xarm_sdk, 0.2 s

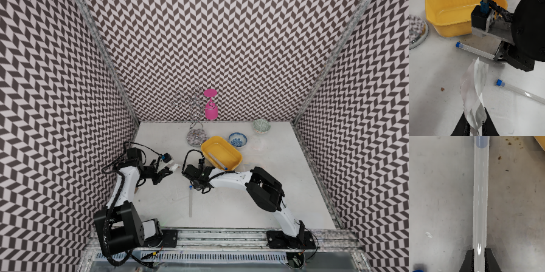R 272 93 20, 42 5 -91, 11 -99 0, 12. L 261 250 151, 35 -68 -65, -89 -47 1, 12. Camera -116 67 894, 63 2 -78, 1 -100 -1
right.set_servo_cartesian([272.0, 93.3, 19.5, -179.7, -24.7, 6.0])
right.set_gripper_position(110)
left.set_servo_cartesian([260.9, 250.2, 150.9, 179.4, -49.6, -61.8])
left.set_gripper_position(109)

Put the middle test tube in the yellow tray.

right.set_servo_cartesian([269.4, 89.0, 16.0, -179.1, -23.6, 6.5])
right.set_gripper_position(0)
left.set_servo_cartesian([260.9, 250.2, 150.7, 179.3, -49.6, -61.8])
left.set_gripper_position(0)
